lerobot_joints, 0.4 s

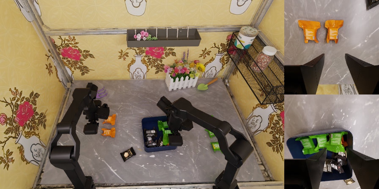R joints 37 104 84 -70 0 130, 264 -101 101, -1 0 -100, -100 4 1, 43. L joints -2 102 87 -75 0 88, 324 295 125, 0 0 -100, -100 0 0, 44. Camera -116 53 898, 63 -1 -78, -3 -100 -1
{"right_j1.pos": 37.4, "right_j2.pos": 104.0, "right_j3.pos": 83.8, "right_j4.pos": -70.1, "right_j5.pos": -0.2, "right_j6.pos": 129.8, "right_grip.pos": 50, "left_j1.pos": -2.1, "left_j2.pos": 101.8, "left_j3.pos": 86.8, "left_j4.pos": -75.3, "left_j5.pos": -0.2, "left_j6.pos": 87.7, "left_grip.pos": 51}

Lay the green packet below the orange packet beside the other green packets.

{"right_j1.pos": 38.7, "right_j2.pos": 107.3, "right_j3.pos": 78.3, "right_j4.pos": -62.8, "right_j5.pos": 2.2, "right_j6.pos": 130.8, "right_grip.pos": 51, "left_j1.pos": -2.1, "left_j2.pos": 101.8, "left_j3.pos": 86.8, "left_j4.pos": -75.3, "left_j5.pos": -0.2, "left_j6.pos": 87.7, "left_grip.pos": 51}
